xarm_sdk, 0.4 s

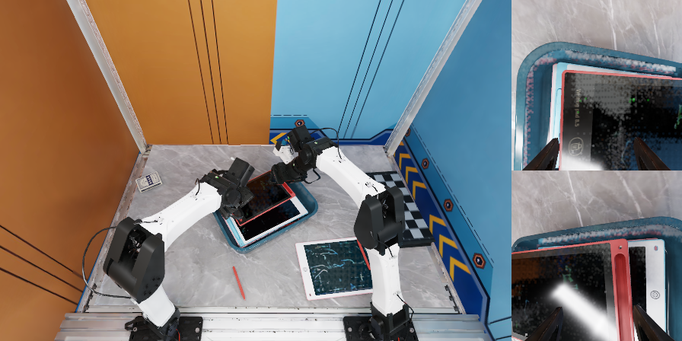R 439 -30 146, 19 47 -86, 42 -83 -36, 68. L 353 116 137, 45 -7 -89, 54 -77 33, 71. Camera -126 54 875, 64 0 -77, 0 -100 0
right.set_servo_cartesian([438.7, -29.9, 146.3, -157.7, -20.8, 18.7])
right.set_gripper_position(609)
left.set_servo_cartesian([352.5, 116.1, 136.9, 159.8, -18.0, 41.6])
left.set_gripper_position(639)

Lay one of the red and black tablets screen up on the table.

right.set_servo_cartesian([427.8, -16.5, 150.7, -157.6, -20.8, 15.3])
right.set_gripper_position(602)
left.set_servo_cartesian([343.9, 124.8, 140.3, 159.0, -18.0, 38.5])
left.set_gripper_position(632)
